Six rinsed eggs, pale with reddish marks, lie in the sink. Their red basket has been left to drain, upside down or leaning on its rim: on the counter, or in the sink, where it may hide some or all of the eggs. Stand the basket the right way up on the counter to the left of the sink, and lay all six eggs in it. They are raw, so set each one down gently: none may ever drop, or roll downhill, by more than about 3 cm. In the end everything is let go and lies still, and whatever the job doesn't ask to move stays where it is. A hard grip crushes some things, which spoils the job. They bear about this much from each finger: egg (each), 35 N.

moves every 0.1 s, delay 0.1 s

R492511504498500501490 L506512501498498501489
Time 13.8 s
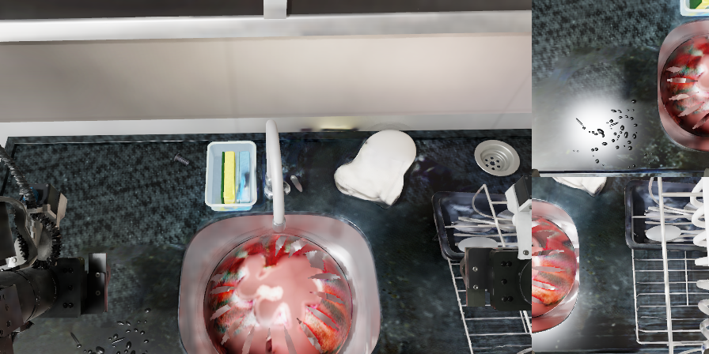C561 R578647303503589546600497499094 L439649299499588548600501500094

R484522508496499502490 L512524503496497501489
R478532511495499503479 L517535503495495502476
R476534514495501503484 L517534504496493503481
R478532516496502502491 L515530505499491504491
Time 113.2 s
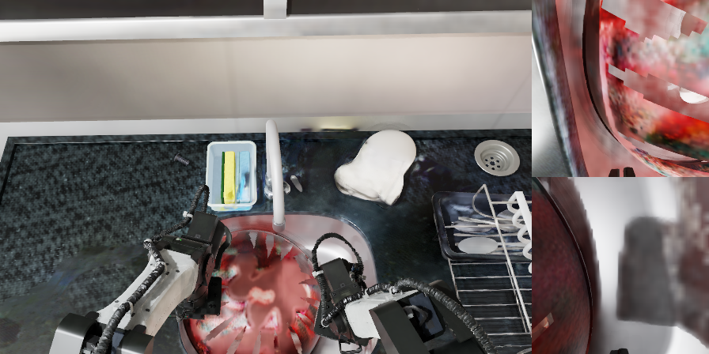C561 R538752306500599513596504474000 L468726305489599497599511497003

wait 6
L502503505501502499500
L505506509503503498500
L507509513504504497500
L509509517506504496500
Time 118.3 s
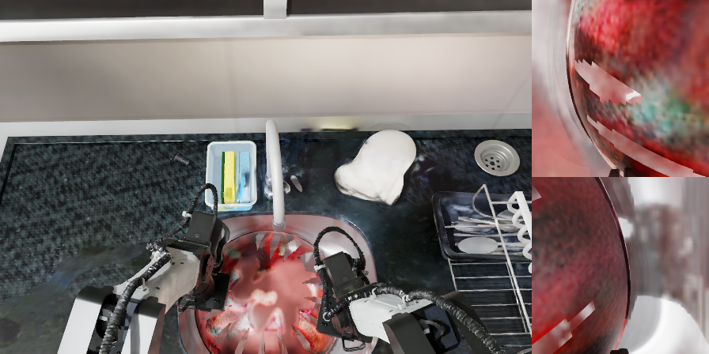C561 R539746306500599511597502476000 L473737313504600503598497481003

R502482506501494496500 L500489509495514504500
R503484507501494496500 L494507486490509506500
R504488507501494496500 L489515474488504506500
R505491506501494495500 L488515476490502505500
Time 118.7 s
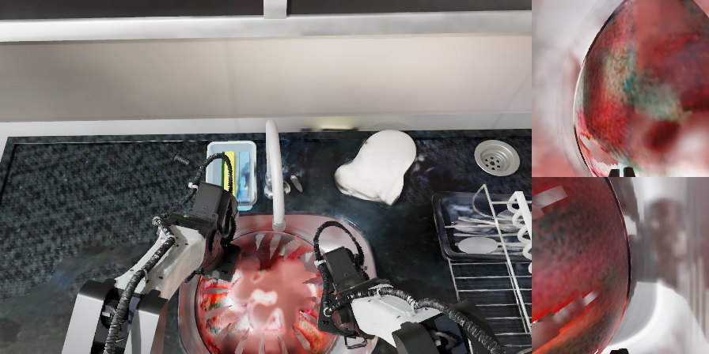C561 R539741306501599510598501481000 L479730328508599515594497467003

R507494507501494495500 L487515477490501505500
R508494509502494495500 L487516478490501506500
R509494510502494496500 L488515481491501506500
R511494511502495496500 L488513482492501507500
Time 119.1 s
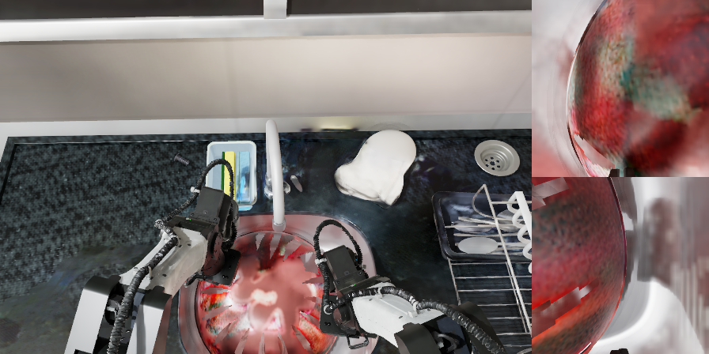C561 R540740305503600509599499486000 L478733326508599511594496467003

R508494511503496497500 L487512483492501507500
R505495510503497497500 L486511483492501508500
R503495510503498497500 L486513483492501509500
R502495510503499498500 L486514483492501509500
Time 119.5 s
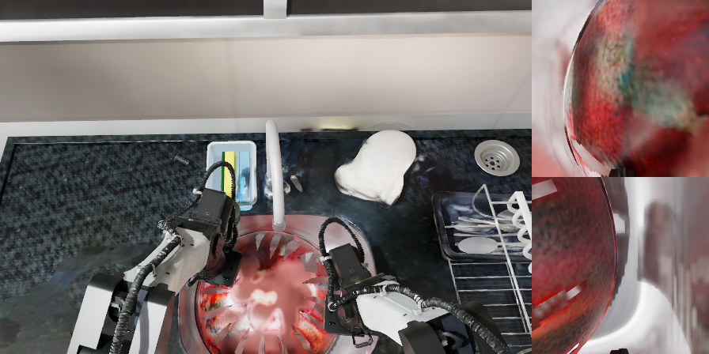C561 R542740305503600508599497489000 L478735326507599511594497466003

R502495510503499498500 L487515482492501509500
R502495510504499498500 L488516481491500509500
R502496508503500498500 L489517481491500509500
R502497505 L490517480491500508500
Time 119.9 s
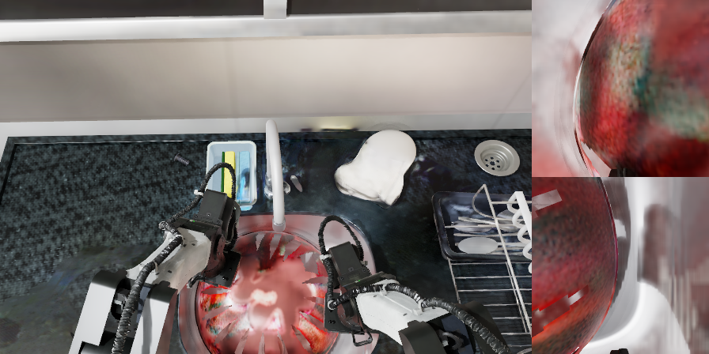C561 R542740306504599509599497490000 L477736327503599512594501467003

R501498504 L491517480490499508500
R500499502 L492518479490499508500
L492518479490498508500
L493517479490498507500
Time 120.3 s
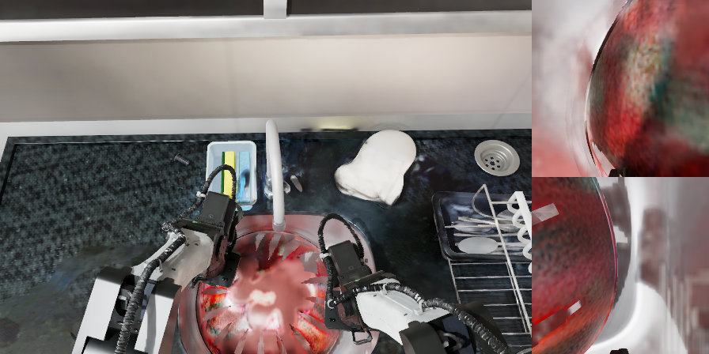C561 R542739308506599511599495490000 L475739327497599512595506468003

L494514479490499506500
L495512479490500504500
L496509479490500503500
L496509479490501503500
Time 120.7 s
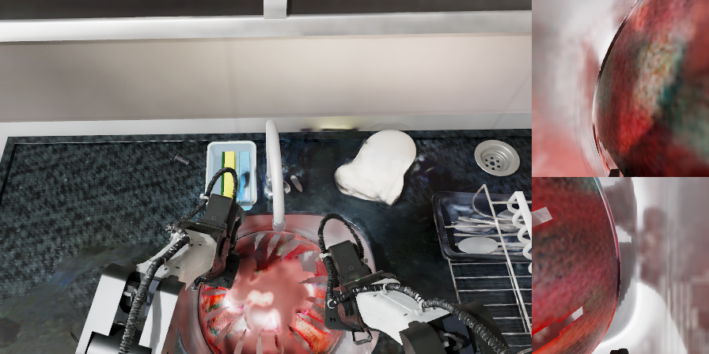C561 R542739308506599511599495490000 L475741327495599512595509470003

L496508479490501503500
L496508479490501503500
L496507480490501503500
L496506481491501503500
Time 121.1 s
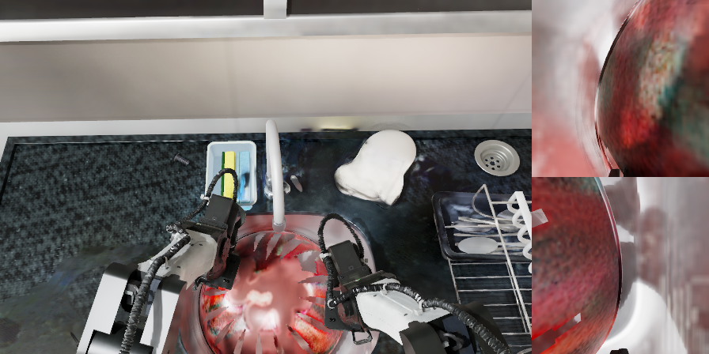C561 R542739308506599511599495490000 L474741327494599512595509470003

L497504481491500502500
L497502481491500502500
L498500483492500501500
L498499484493501501500
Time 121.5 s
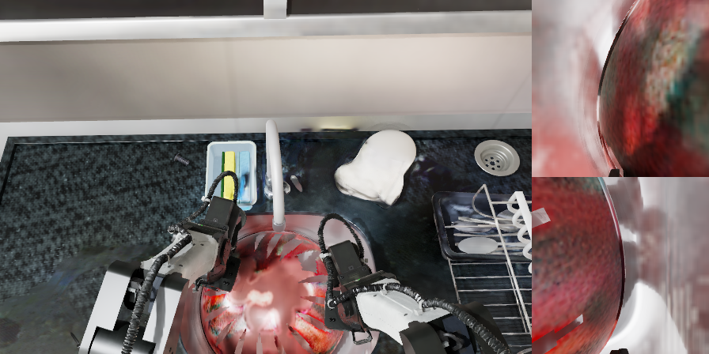C561 R542739308506599511599495490000 L474743326493599510595510470003

L498499486494501501500
L499499488495501501500
L499499492496501500500
L500499494
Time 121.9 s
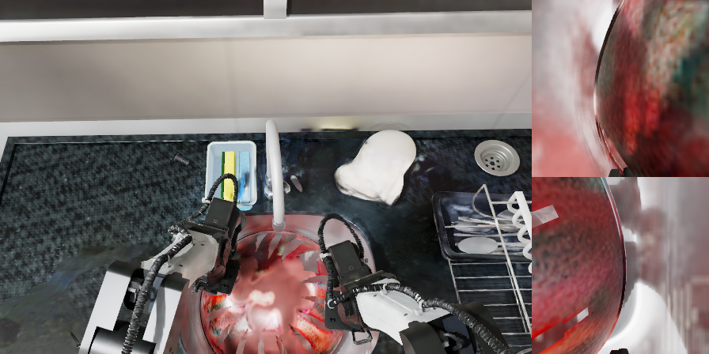C561 R542739308506599511599495490000 L474743324492600506595509469003

L500499496
L500499498
hold
hold
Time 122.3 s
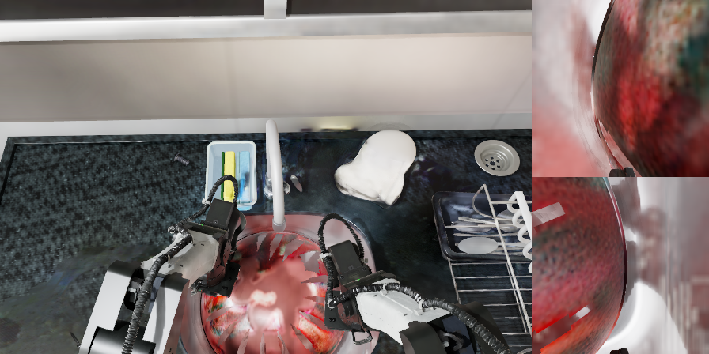C561 R542739308506599511599495490000 L474743322492600504595509469003

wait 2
L500499502
L500499502
L500499502
L501497499502496500500
L501496497503493499500
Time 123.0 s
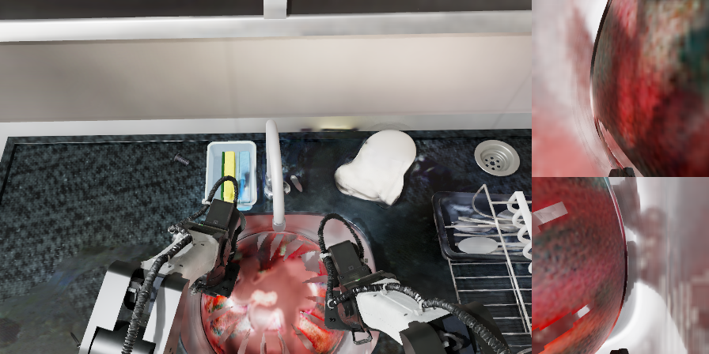C561 R542739308506599511599495490000 L474743322492600503595508469003

L502495494504490499500
L503494492504487499500
L506492493505485498500
L509491495506484497500
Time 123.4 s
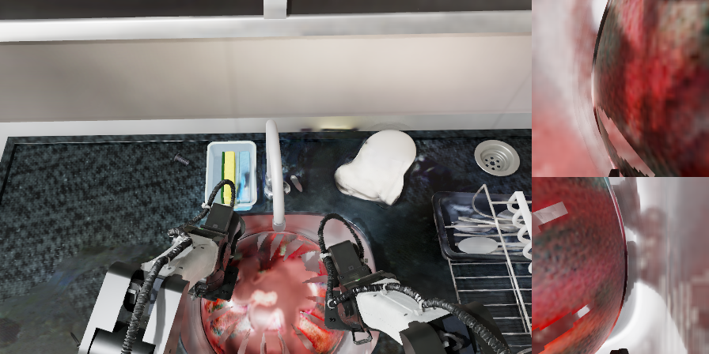C561 R542739308506599511599495490000 L473744320491600502596509475003

L509492494505485497500
L510493493504486497500
L509495493503488497500
L509497493502490497500
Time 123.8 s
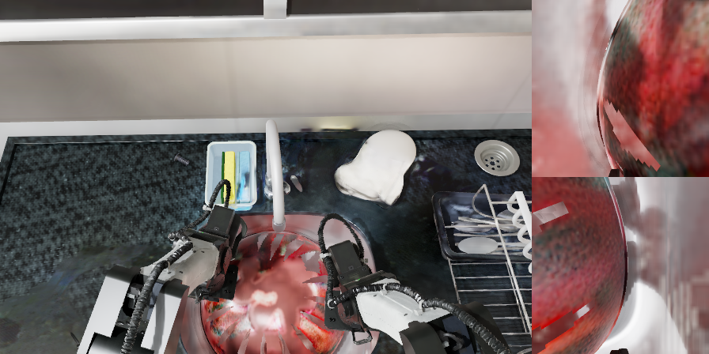C561 R542739308506599511599495490000 L473743319490599504598510486003

L508500493501492497500
L508503494501494498500
L507506494501495498500
L506508494501496498500
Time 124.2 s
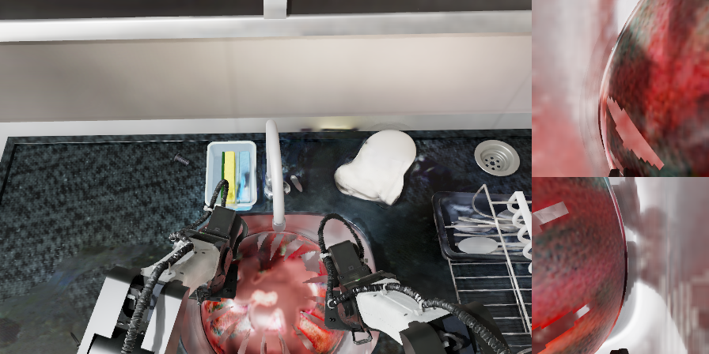C561 R542739308506599511599495490000 L473742319489599505599511493003

L506510494501497497500
L506512494501497497500
L505513494501497497500
L505514494500497496500
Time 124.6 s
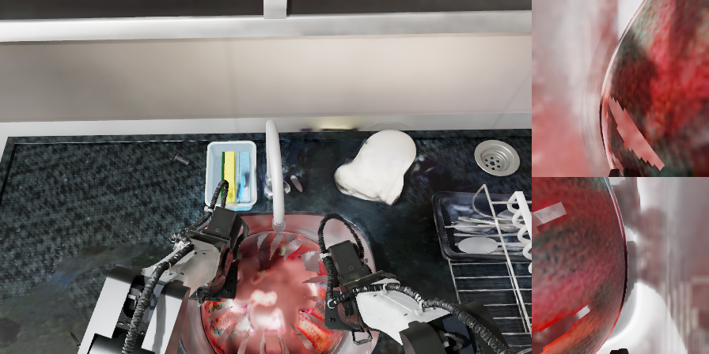C561 R542739308506599511599495490000 L473743319488599506599512494003

L505515493500497495500
L505516493500497495500
L505518493500497494500
L505518493500497493500
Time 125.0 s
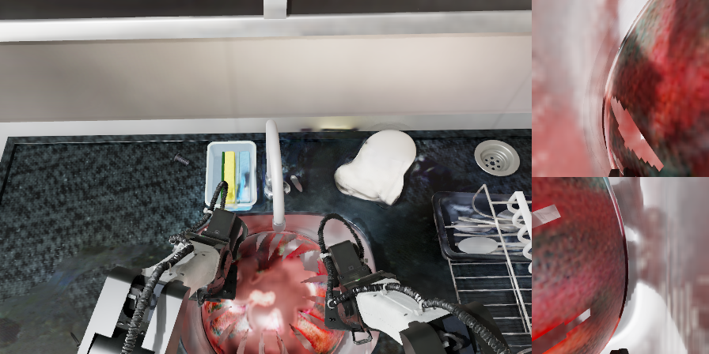C561 R542739308506599511599495490000 L473744319488599507599512494003

L505517493499497493500
L506515492499498494500
L506514492498498494500
L506514492498498494500
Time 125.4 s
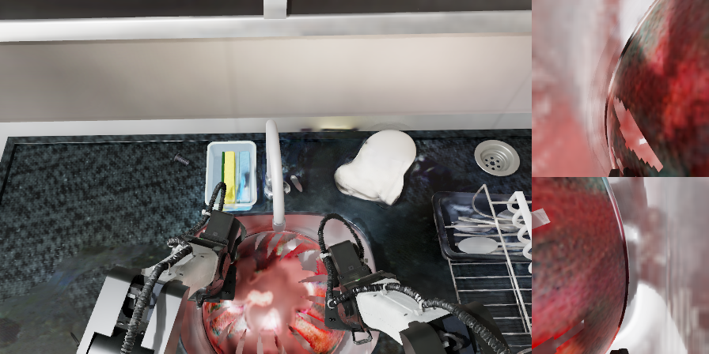C561 R542739308506599511599495490000 L472744320489599508599511495003

L506513492498498494500
L506513492498498494500
L506513492498498494500
L506513491498498494500
L506514492498499496500
L506515493498499497500
L506515493498500498500
L506516494
L506516494499500499500
L506516494
L506515494
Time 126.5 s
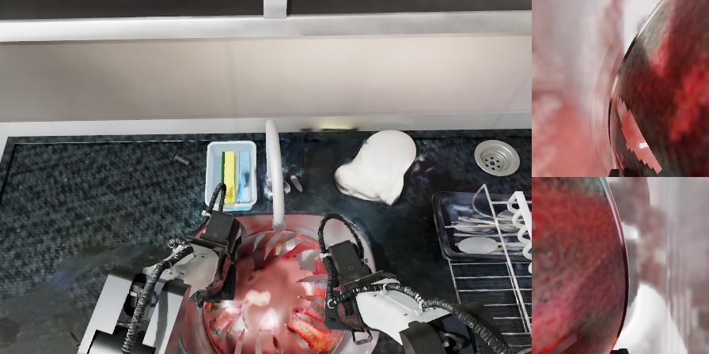C561 R542739308506599511599495490000 L472746320488599509599512495003

L507515494499500499500
L507514494
L507514494499499499500
L507514493
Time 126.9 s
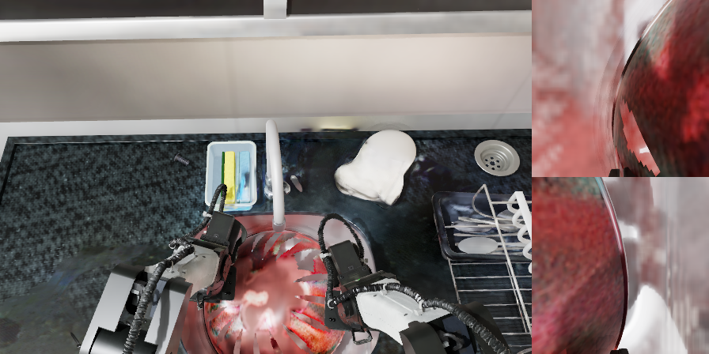C561 R542739308506599511599495490000 L472747320487599509599513495003

L507514493499498499500
L507513493
L507512493
L507511492499498498500
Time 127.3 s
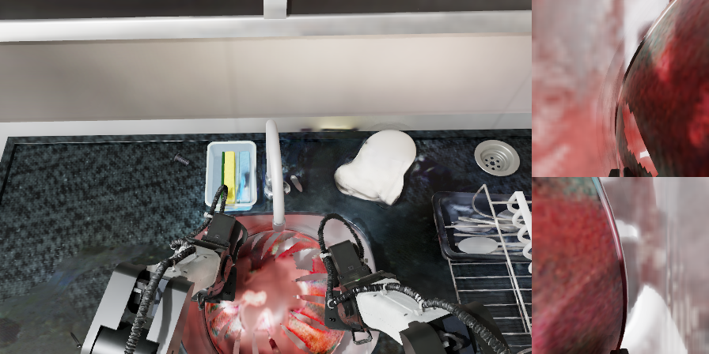C561 R542739308506599511599495490000 L472748321487599510599514495003

L507511492498498498500
L507511492498498498500
L507511492499498498500
L507510492499498498500
L507510492499498498500
R502499502499498501500 L506510492498498498500
R504499504498496501500 L506510492499498498500
R507498506497495502500 L506510492499498498500
R508498506496493501500 L506510493499498498500
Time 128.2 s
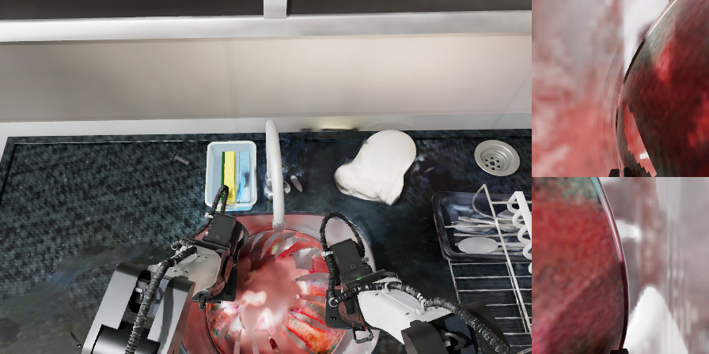C561 R542738309504599512600497491000 L472748320487599510599514494003

R507501500495493500500 L506510492499498498500
R506503497493492500500 L506510492499497498500
R506505496492491499500 L506510493499497498500
R507506498491491499500 L506510493499497498500
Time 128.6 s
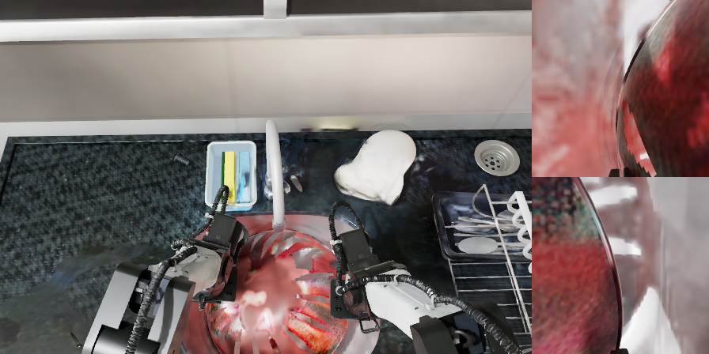C561 R544736313502599513600499495000 L472748320487599510599514494003

R507509497491491499500 L506510493499498498500
R506513494490491498500 L505510493499498498500
R506515492489491497500 L505510493499498498500
R505515493489492497500 L505510493499498498500
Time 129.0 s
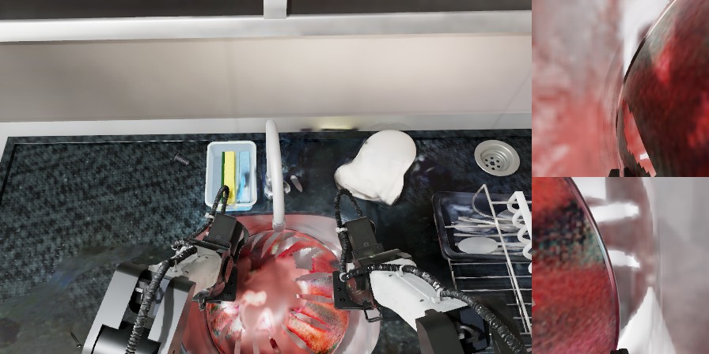C561 R544735317500599512600499501000 L472748320487599510599514494003

R505514495490492497500 L505510493499498498500
R505514495490492497500 L505510493499498498500
R505514493490493497500 L505510493499498498500
R505515493490493497500 L505510493499498498500
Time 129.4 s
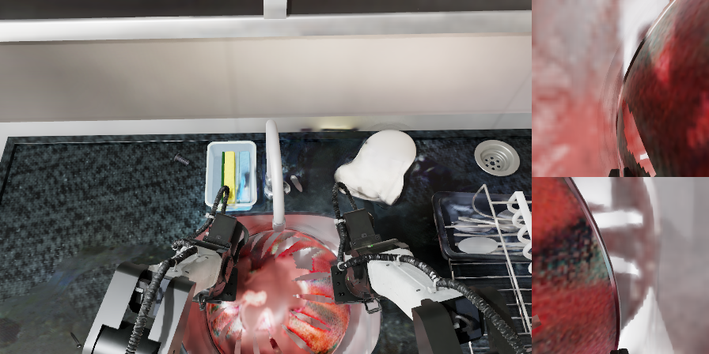C561 R544735319501599510600498507000 L472748320487599510599514494003

R505515493490494497500 L505510493499498498500
R505515494490494497500 L505510493499498498500
R505515495490493496500 L505510493499498498500
R506516495490493496500 L505510493499498498500
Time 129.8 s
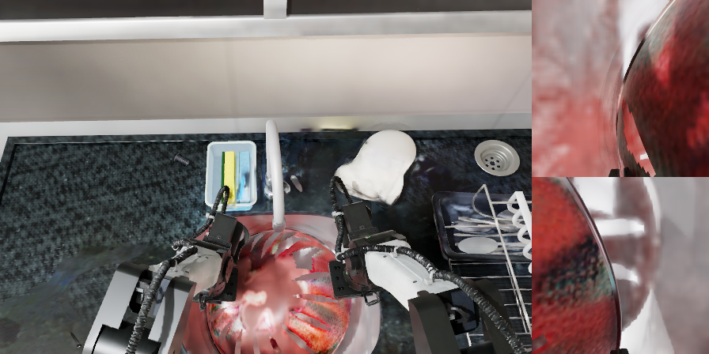C561 R544735322501600509599497512000 L472748320487599510599514494003

R506516494490493496500 L505509493499498498500
R507516492490494496500 L505509493499498498500
R507516492490494495500 L505509493499497498500
R507517493490493494500 L505509493499497498500
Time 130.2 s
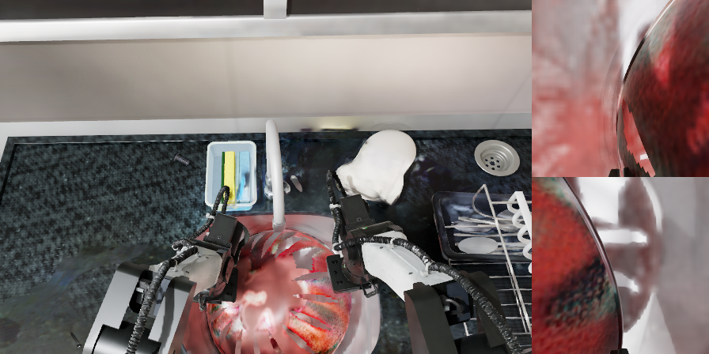C561 R543735325502600507599497517000 L472748320487599510599514494003

R507518494490492494500 L505509493499498498500
R508518493490492493500 L504509493
R508520490490492492500 L504509493
R508522488490491491500 L504509494
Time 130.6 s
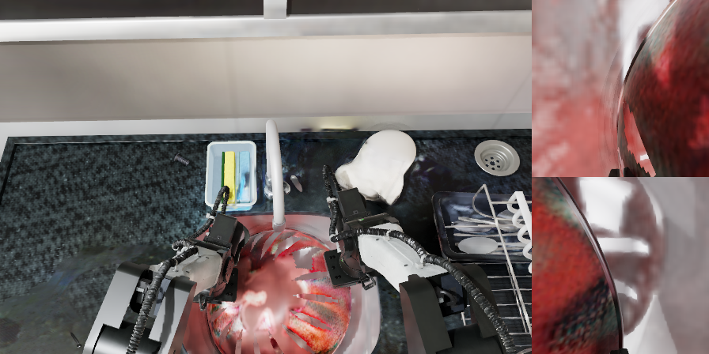C561 R543736327503600506598496522000 L472748320487599509599514495003

R508521486490492491500 L504508493
R507522486491492491500 L504508493
R505522487491492491500 L504508493
R503523487491492491500 L504508494
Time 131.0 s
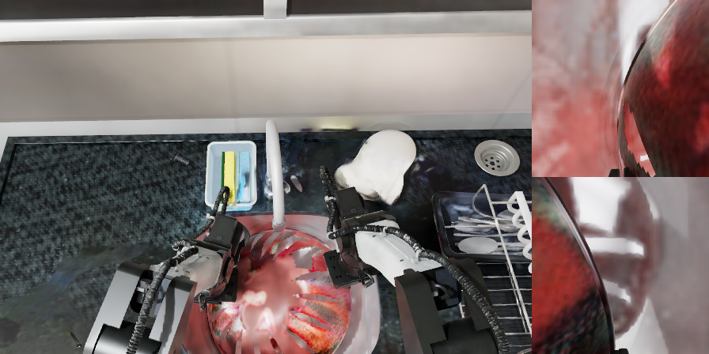C561 R543738328507600504596493526000 L472748320487599509599514495003

R504522487492493492500 L504508494
R504521486492494492500 L504508494
R503521487492494492500 L504508494
R503520487492495492500 L504508494
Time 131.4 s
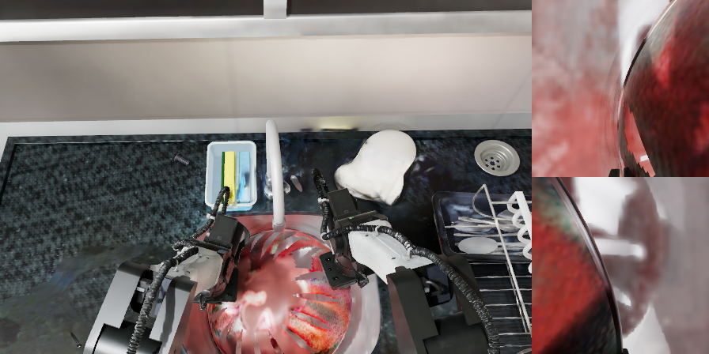C561 R543740328509599504595490530000 L473748320487599509599514495003

R501519486492496494500 L504507494
R501516485492497496500 L504507494
R498515484491498498500 L503506494
R495515483491498500500 L503506494
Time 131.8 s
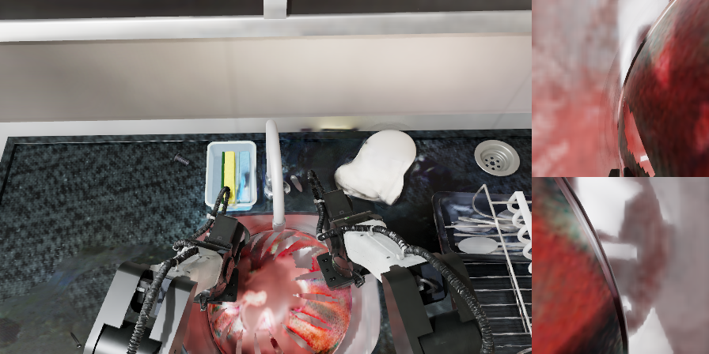C561 R542741328511599504594488531000 L473748320487599509599514495003

R494515482491498501500 L503506494
R492515481491498503500 L503505494
R490515480491499505500 L503504494
R488515479491499506500 L503504494
R488515479491499506500 L503504494
R488515479491499506500 L503504494
R489515479491499506500 L503504494
R489515479491499506500 L503504494
R489515480491499505500 L503504494
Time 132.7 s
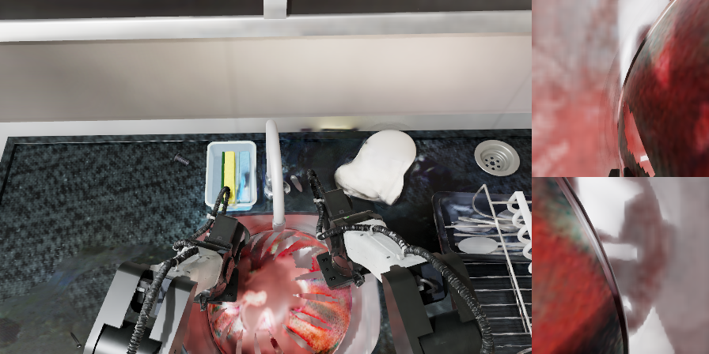C561 R542741328511599504594489531000 L473748320487599509599514495003

R489514480491499505500 L503504494
R489514480491499505500 L503504494
R489514480491499505500 L503504494
R493513481491499504500 L503504494499498497500
R497513481491499503500 L503504494500498497500
R500512482492499503500 L504505495500498496500
R504512482492499502500 L504505495500497495500
R508511483492498501500 L505505495500497494500
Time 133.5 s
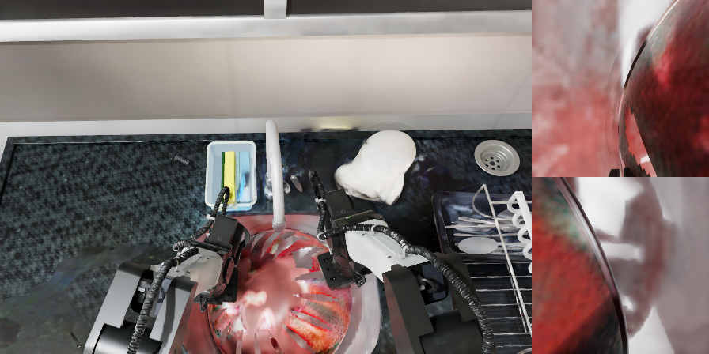C561 R542741328510599503595490530000 L472749320486599510599514495003

R510509486493498499500 L506505496501497493500
R513507488495498498500 L507505496502497491500
R511507486495498497500 L508504496502497491500
R507507484495498497500 L509503496502497490500
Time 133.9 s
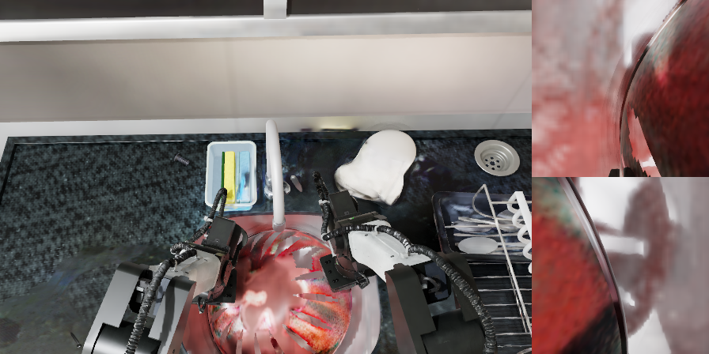C561 R543742326508600500595492531000 L472750320488599512599513497003

R502505485496497498500 L510502496501498491500
R499504486497498498500 L510502496500498491500
R499503487498498499500 L510501496500498491500
R496502486497498500500 L510501496499499491500
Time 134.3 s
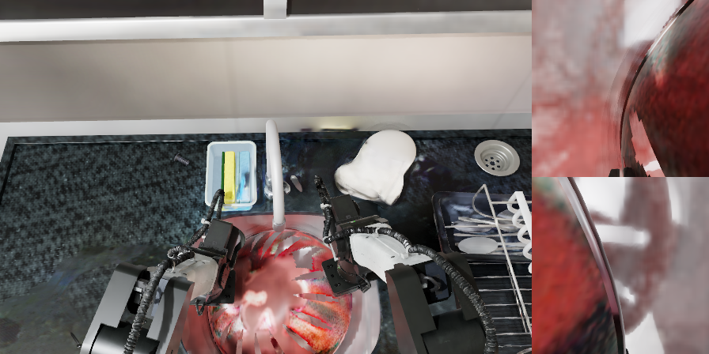C561 R544743325509600499595492531000 L472750320489598513599512498003

R493501485496498501500 L510500495499499492500
R490501484494498502500 L510500495499500492500
R487500484494499504500 L510499495499501493500
R484500483493499506500 L510498494498503493500
R481499483492499508500 L510498494498504494500
R478498483492499510500 L510497494497504494500
